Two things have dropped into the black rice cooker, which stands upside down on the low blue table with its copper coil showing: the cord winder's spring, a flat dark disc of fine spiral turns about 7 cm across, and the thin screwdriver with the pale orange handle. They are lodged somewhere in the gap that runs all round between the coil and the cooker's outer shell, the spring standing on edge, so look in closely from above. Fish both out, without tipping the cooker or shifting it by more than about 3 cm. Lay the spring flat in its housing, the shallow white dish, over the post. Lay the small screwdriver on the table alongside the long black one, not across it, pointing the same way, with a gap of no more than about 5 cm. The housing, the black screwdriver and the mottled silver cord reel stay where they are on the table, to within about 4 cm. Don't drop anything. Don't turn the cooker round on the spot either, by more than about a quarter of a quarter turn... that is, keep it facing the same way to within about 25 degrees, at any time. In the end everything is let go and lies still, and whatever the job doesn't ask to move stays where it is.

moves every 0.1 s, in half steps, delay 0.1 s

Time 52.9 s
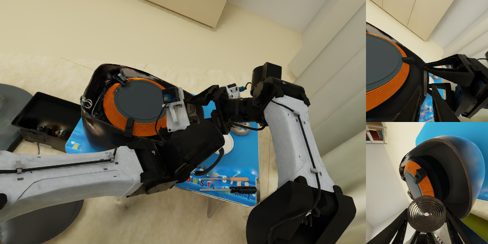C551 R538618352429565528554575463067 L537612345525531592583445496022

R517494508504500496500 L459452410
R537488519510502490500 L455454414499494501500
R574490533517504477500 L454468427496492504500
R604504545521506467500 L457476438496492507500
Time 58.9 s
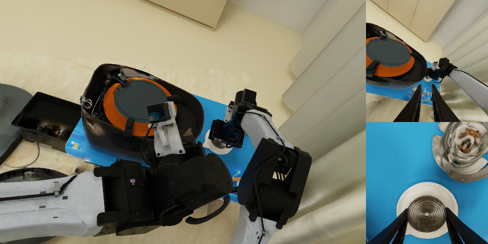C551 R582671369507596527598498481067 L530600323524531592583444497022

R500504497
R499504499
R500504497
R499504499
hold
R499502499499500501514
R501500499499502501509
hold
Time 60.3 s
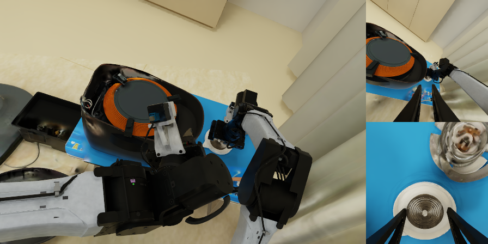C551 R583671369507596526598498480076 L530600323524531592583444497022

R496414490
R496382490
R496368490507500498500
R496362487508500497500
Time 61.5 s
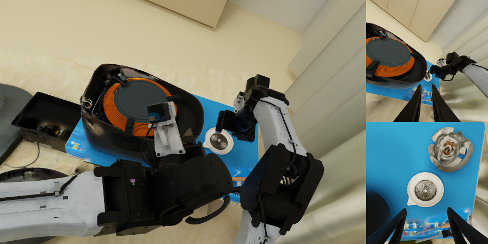C551 R582654365506597523598498480076 L530600323524531592583444497022

R499478504507500498500
R499496504
R499508504
R500510503
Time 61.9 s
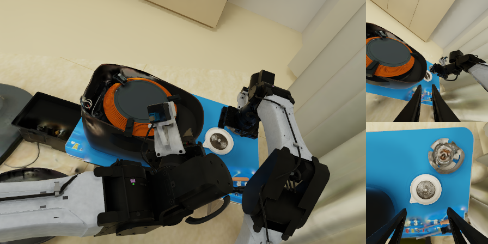C551 R582649365507596526598498480076 L530600323524531592583444497022

R500508503
R500508503
R501508501
R500510500
R500510500
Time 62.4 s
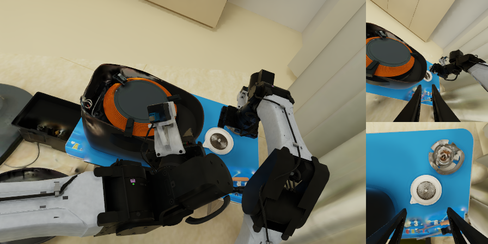C551 R582649366507596527598498480076 L530600323524531592583444497022

R500510497
R500510497
R499510496
R500508497
R500508497
R500506497
R500506497
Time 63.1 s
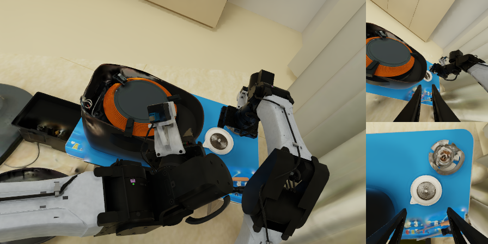C551 R582649366507596527598498480076 L530600323524531592583444497022

R500506497
R501504499
R500504500
hold
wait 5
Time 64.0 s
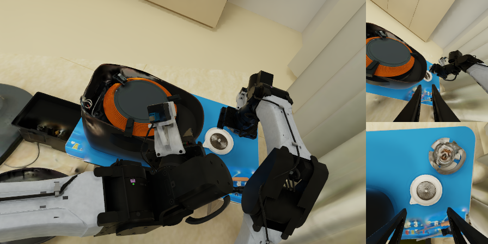C551 R582650366507596526598498480076 L530600323524531592583444497022

hold
hold
hold
hold
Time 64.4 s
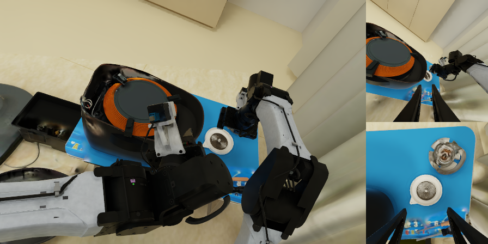C551 R582650366507596526598498480076 L530600323524531592583444497022

done
